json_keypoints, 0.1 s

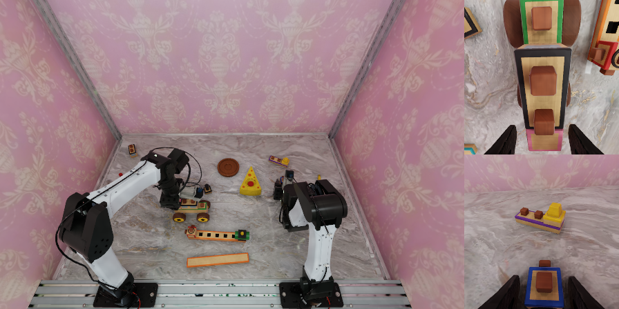R 435 -281 21, 94 -6 -33, -6 -100 -1, 53. L 293 166 104, 2 0 -100, -100 2 -2, 55. Camera -114 -57 872, 64 1 -77, 0 -100 -1
{"right": {"points": [321.7, -274.0, 60.4, 437.0, -244.3, 20.8, 432.4, -317.5, 20.2]}, "left": {"points": [291.0, 166.6, 224.1, 255.7, 167.0, 103.4, 330.5, 165.1, 104.8]}}

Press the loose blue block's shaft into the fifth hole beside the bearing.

{"right": {"points": [321.9, -273.9, 60.4, 437.2, -243.6, 20.9, 432.6, -317.9, 20.4]}, "left": {"points": [291.0, 166.6, 224.1, 255.6, 167.0, 103.4, 330.6, 165.1, 104.8]}}
